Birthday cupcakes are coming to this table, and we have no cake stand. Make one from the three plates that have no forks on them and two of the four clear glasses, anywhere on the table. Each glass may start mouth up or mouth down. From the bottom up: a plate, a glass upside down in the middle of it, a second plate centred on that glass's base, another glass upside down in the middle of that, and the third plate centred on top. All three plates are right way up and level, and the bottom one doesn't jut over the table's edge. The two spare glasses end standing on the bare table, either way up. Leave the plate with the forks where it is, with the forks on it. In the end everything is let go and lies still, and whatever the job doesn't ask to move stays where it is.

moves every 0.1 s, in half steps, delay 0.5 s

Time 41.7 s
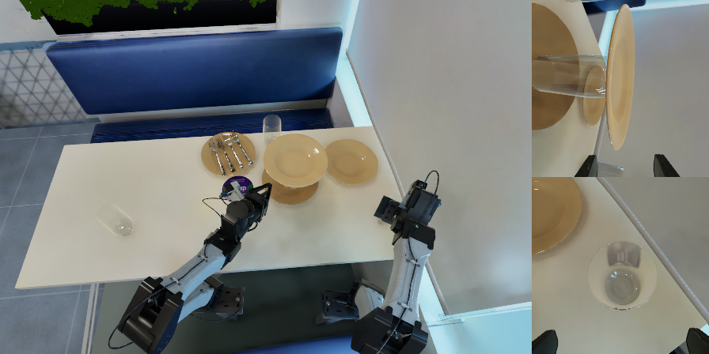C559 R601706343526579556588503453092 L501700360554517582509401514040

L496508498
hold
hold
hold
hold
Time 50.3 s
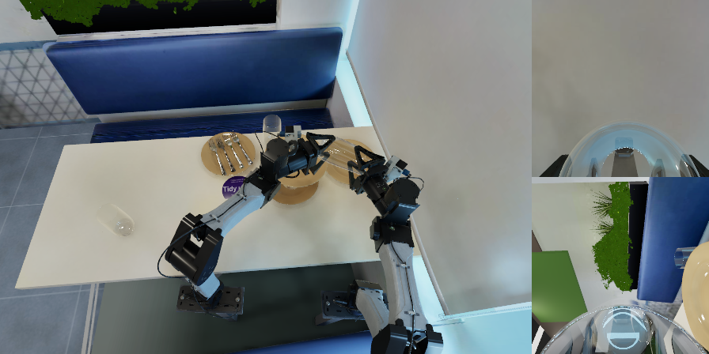C559 R559664368460499592498600500071 L545664376590498543497400502075

R500512502 L498492498
R505512490 L498492498
R509512480 L498492498
R516510453 L498492498
R528514433 L498492498
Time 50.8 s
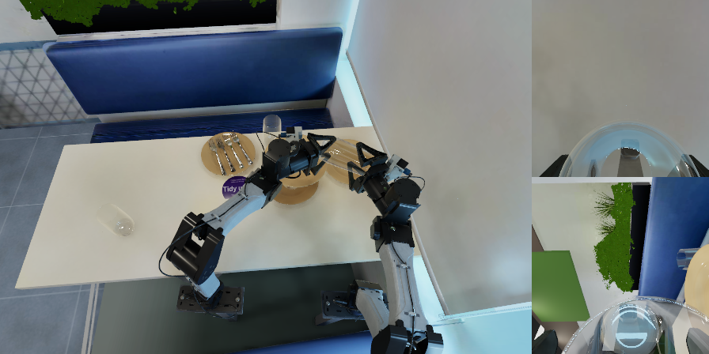C559 R559662367460498592499600502092 L546666376590500543498400504075

R534518426498500502500 L496494500506502502490
R534518430498500502500 L494494502508502506490
R549522440496508502500 L489494509517502519490
R561526449494514504500 L485488513527504527490
R562526457494516504500 L477476523542506538490
R556528465494514504500 L470472531552510547490
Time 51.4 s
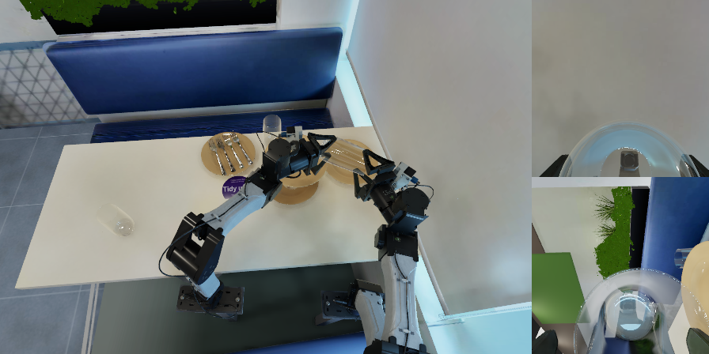C559 R564661358463498593499600502092 L546665376590499543497400504075

R537530476494508506500 L466472536563514555490
R523528483494504506500 L466476538569516564490
R508528492494500506500 L468486542573518568490
R504526498494498506500 L468486544574522570490
R504526502494498506500 L467492548574522570490
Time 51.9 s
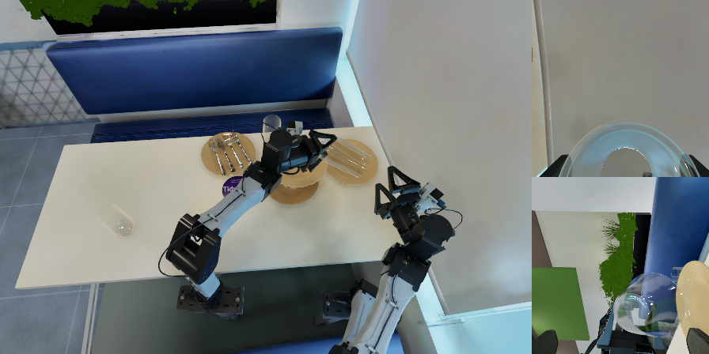C559 R577660346477496597501600505092 L544664378590514542518402494075

R506526502494500506500 L465498552574520572490
R506526502494500506500 L469516550570520574490
R508524502496502506500 L473534549566520574490
R506520502496502504500 L476536545558518569490
R504512502 L476532541551516565490
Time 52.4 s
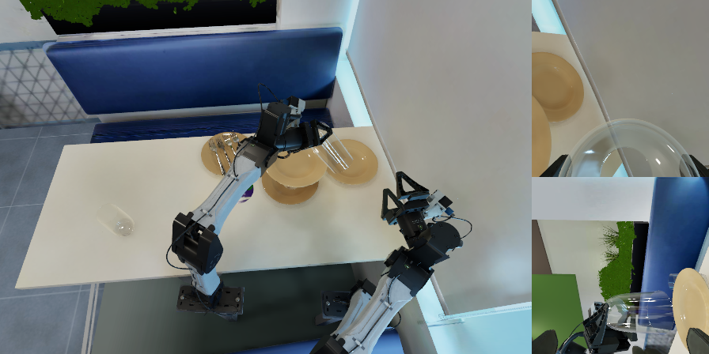C559 R579660344478496598501600504092 L538659383583538540553426459075

R504504500 L476534537541512552490
R502504500 L476538533534510542490
L477556525521506529490
L477578521511504521490
L478582509501502516490
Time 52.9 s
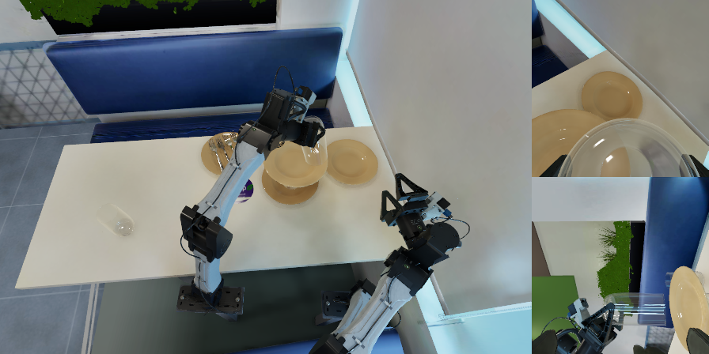C559 R580663344479498598499600502092 L533661389570554547568469434075

L476554499499502510490
L476512499
L476496497
L478490495
L482492493
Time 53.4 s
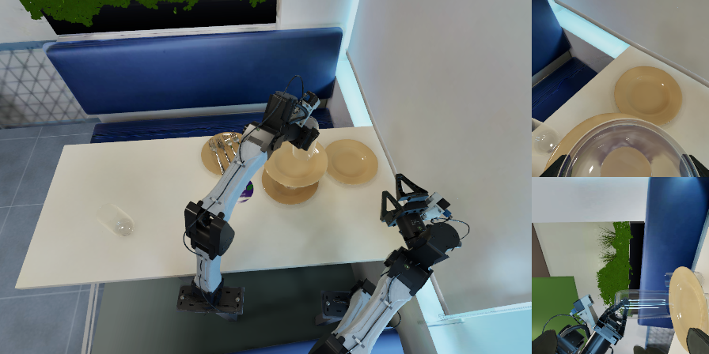C559 R580663344479498598499600502092 L531673394561561551568494427075

L482496493
L482498493
L486496495
L492496498
hold
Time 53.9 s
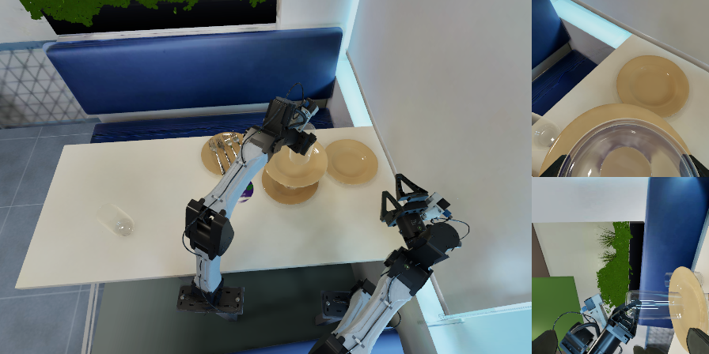C559 R580663344479498598499600502092 L530675395560561552567496426075

L502504498
L502504498
hold
hold
hold
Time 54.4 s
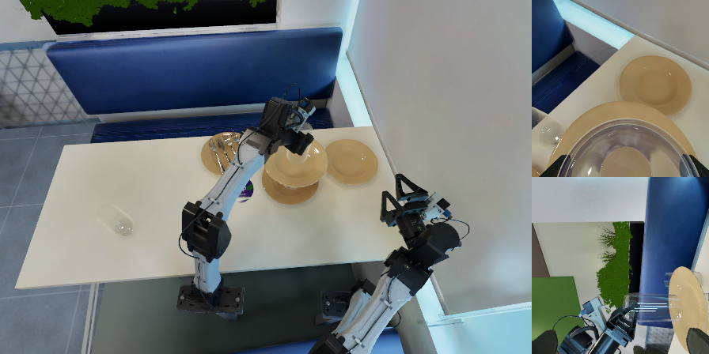C559 R580663344479498598499600502092 L528674394559560553568497427075

hold
R502508506 L498510500
R505516510498500500500 L496518500
R513538525494500500500 L492532500
R516554537490500497500 L490538499
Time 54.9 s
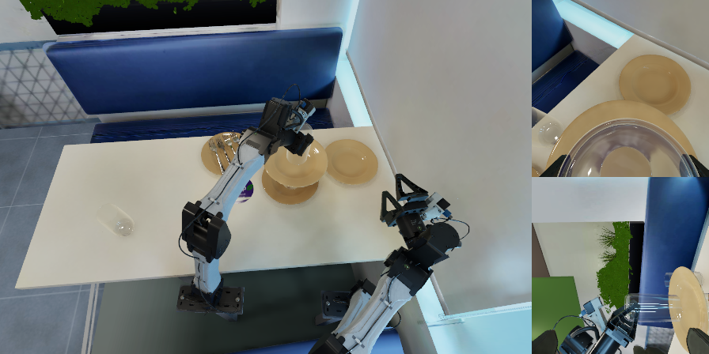C559 R580663344479498598499600502092 L528674394560561552568497426075

R523588555484502499485 L492536498
R529606566482504495485 L494530498
R532626576478506495476 L496520498
R536636580474508495483 L496514498
R530636576474510493477 L496512498500500502518
R524630569474512491485 L498512500498500502518
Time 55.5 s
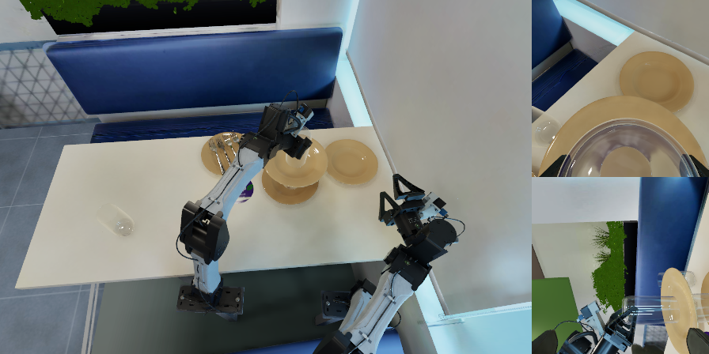C559 R582672349477503597498600496085 L527681395560561552568497426075

R503612560478512491491 L498502502498498502516
R489602558480512491500 L498496502
R496588548482510491500 L498472504
R512576541484512493500 L498446506
R536566538486508493500 L492414504
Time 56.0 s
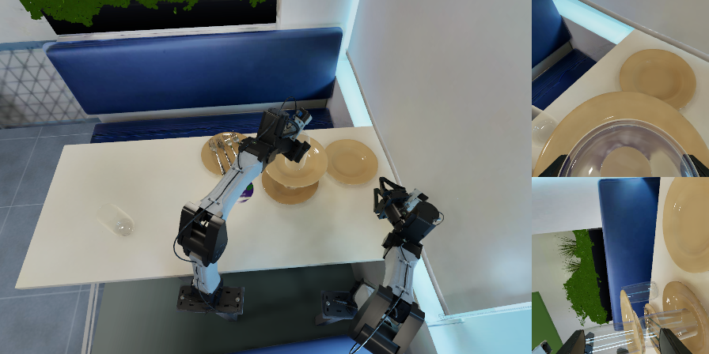C559 R586701365479521595498598478047 L527682394561559553567497426092

R548558543490504493500 L484414497
R540550546498502492500 L480426497506498496500
R530542546504500492500 L484428497515500491500
R516532535504500494500 L482418491523500487500
R513522529 L481396485531500482500
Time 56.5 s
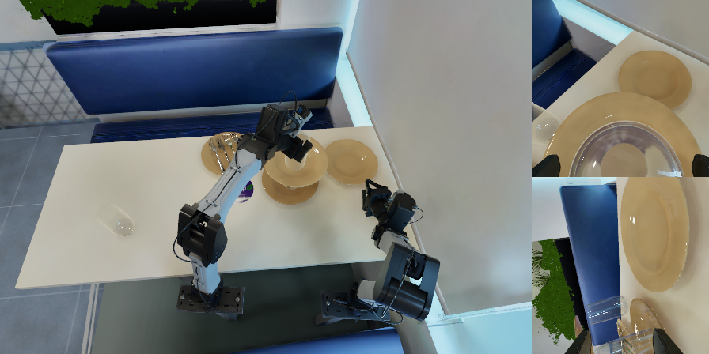C559 R585719373482534592500594466045 L526675393560560553567497426092

R511500525504502496500 L479398479531500482500
R511492521 L479422481525500483500
R511488519506502496500 L486456491515500489500
R509488516506500496500 L492482500506500492500
R509490516 L498502506500500494500
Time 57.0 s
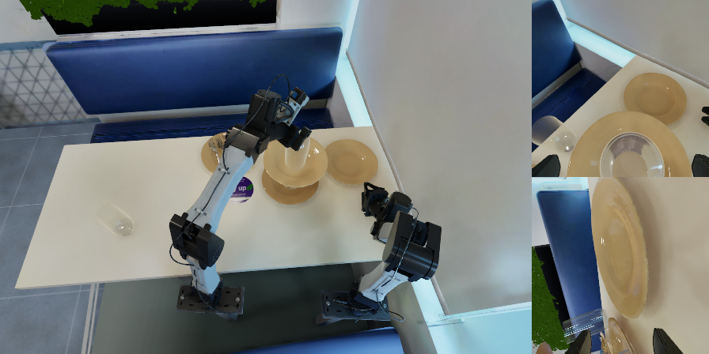C559 R589733378483539591502592461045 L521652391565545561568502427092

R507492512 L500510508498500496500
R504494508 L500518508494498500500
R502496504 L501522510492498500500
L501524510490498501500
L503526512490498501500
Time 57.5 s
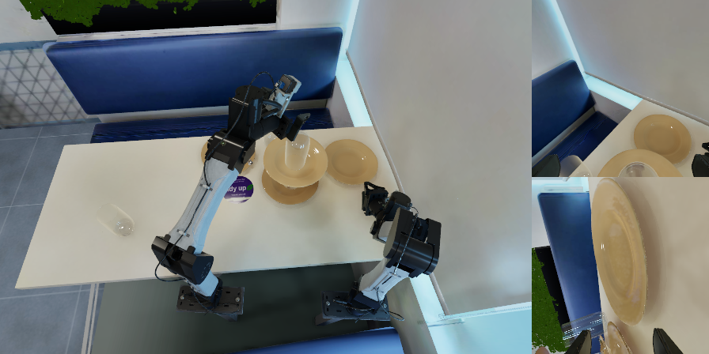C559 R590733380484538591503592462045 L518634386569525568568509427092

L501526512490498501500
L501526512490498501500
L503524512492498502500
L503522510494498502500
L503520510494498502500
L503520510
L503518510
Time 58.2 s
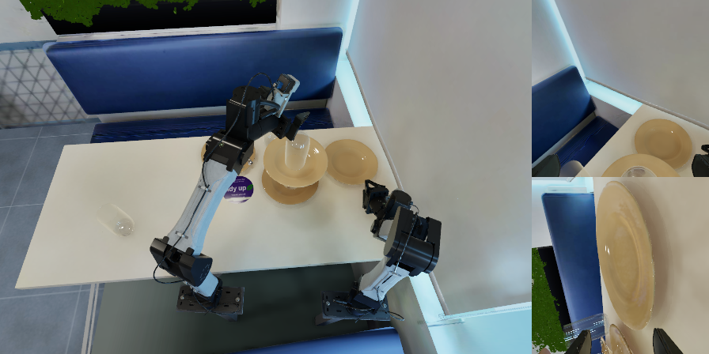C559 R590732381484537592504593463045 L517633386570523568568509427092

L504512508
L502506504
hold
hold
hold
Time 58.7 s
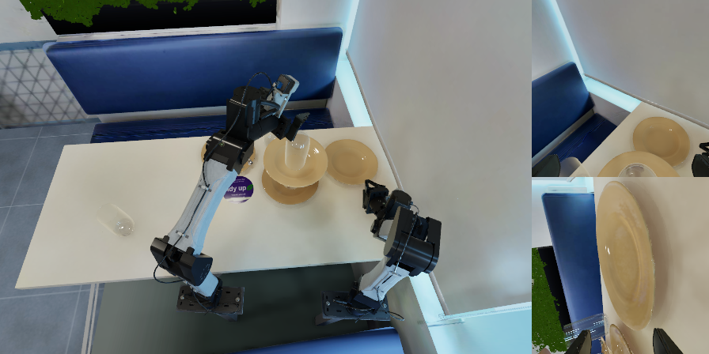C559 R590732381484537592504593463045 L517635387570525567568507427092

R500512504
R498522508
R495542514
R491552520
R486550533
R486544539496502504500
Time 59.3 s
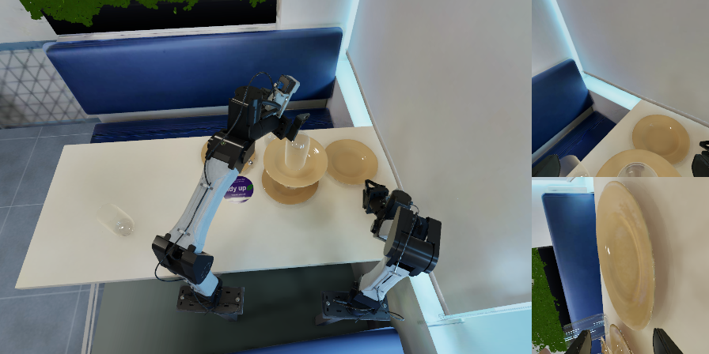C559 R590732381484536592504593464045 L518636387570526567568507427092

R490524542
R492514536498504504500
R494506532
R492506530496502504500
R493508526496502506500
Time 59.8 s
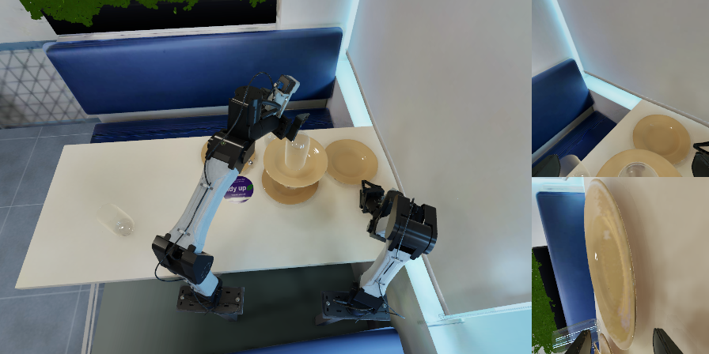C559 R589741387484536592505593464045 L518636387569526567568507427092

R491510522496502506500
R491512510494502506479
R492512502494502506479
R494500500496502504467
R494490500498502504476
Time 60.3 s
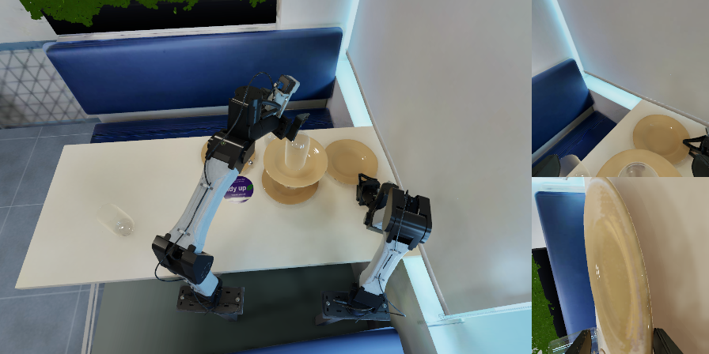C559 R589741395484535592506594465045 L518636387569526567568507427092

R494476500498500504495
R492480492494502506500
R492458492506502506500
R492438494516502505500
R492422494524500507498
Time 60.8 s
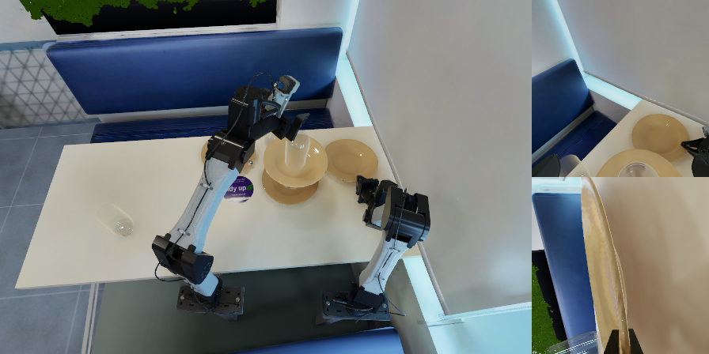C559 R589740397485534593505594466003 L518636387569526567568507427092

R494406498530500506498
R494414498526500505498
R490434493518498507498
R490454491512498507498
R490462491510496505498
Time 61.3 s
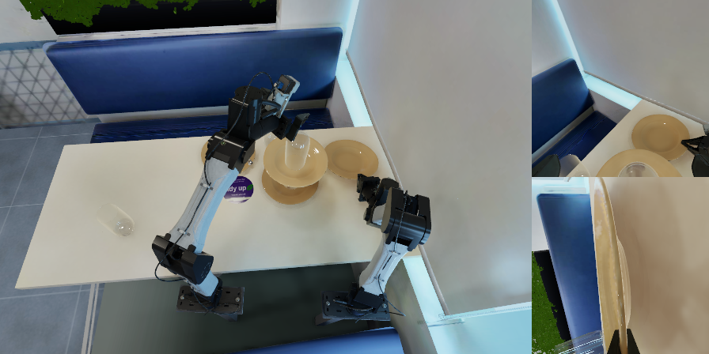C559 R589738396485534593503594466003 L518636387569526567568507427092

R490464493508496504498
R490464493508496502498
R490464493508496502498
R490464493508496502498
R492468496508498502498
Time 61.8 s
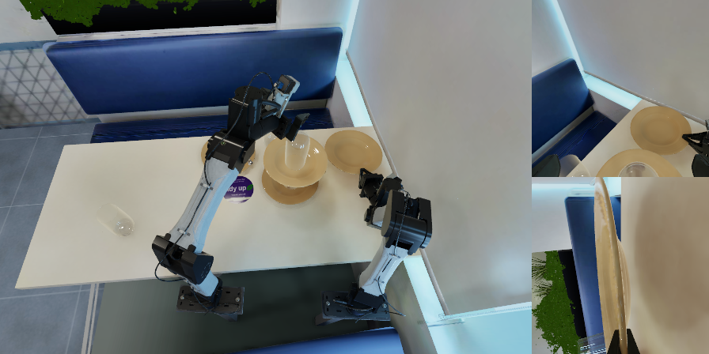C559 R589730397486525596502597475003 L518636387569526567568507427092

R494482498
R498496498
hold
hold
hold
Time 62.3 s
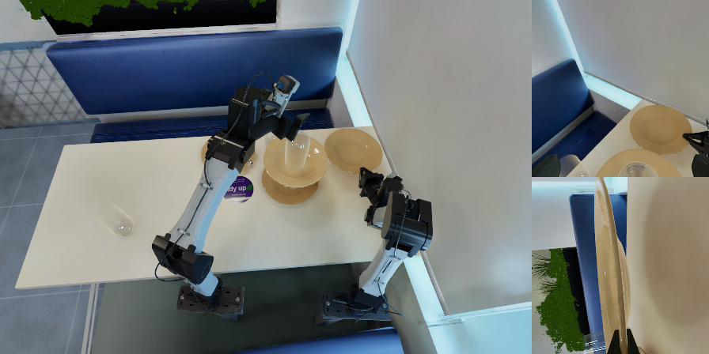C559 R588726397484521596502598479003 L518636387569526567568507427092

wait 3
R502496502498504498498
R502488504498508498498
R503462510496514498498
R503438514496518496498
R505394520502516496498
R511352527508514496498
R507320522514504499498
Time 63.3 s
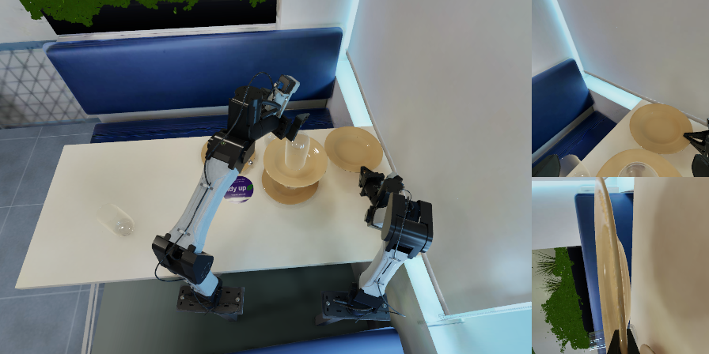C559 R588725396484521597501598479003 L518636387569526567568507427092

R495306514516496499498
R474310501514486499498
R454320490512478501498
R439324483514472501498
R427326480516468503498
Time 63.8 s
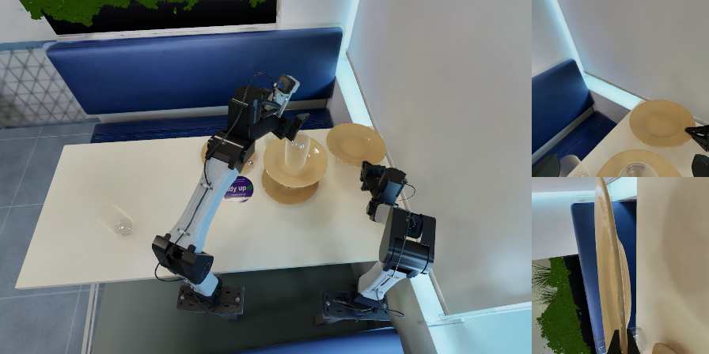C559 R587709397491527596498596472003 L518636387569526567568507427092

R419344474514464503498
R416364468512464503498
R400398455510458501498
R387422446508454496498
R381446442506452494498
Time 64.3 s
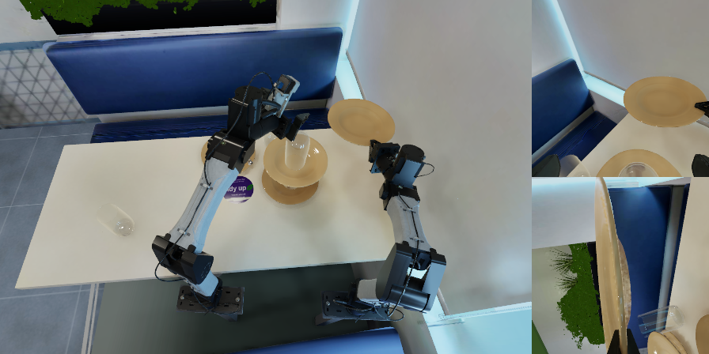C559 R580676393480524595499597475003 L518636387569526567568507427092

R385458442508452492498
R402480451508460492498
R418500462506468492498
R437532475502478494498
R452560490498486494498
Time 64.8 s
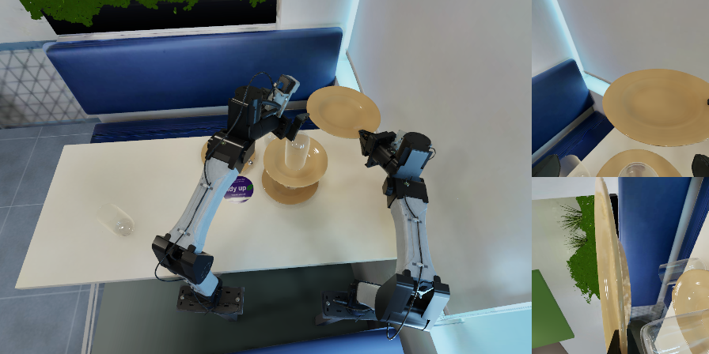C559 R564660385459521589501597477003 L518636387569526567568507427092

R470560498496494496498
R480546503
R492522504
R498508504
R500504504
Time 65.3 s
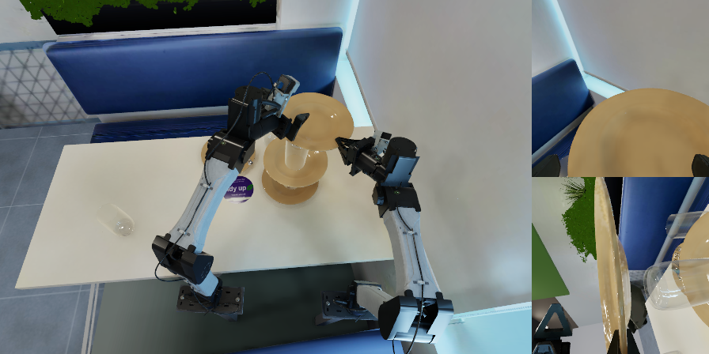C559 R545660375440518578509598483003 L518636387569526567568507427092

R498504504
R498506504
R498506504
R500506504
R500504502
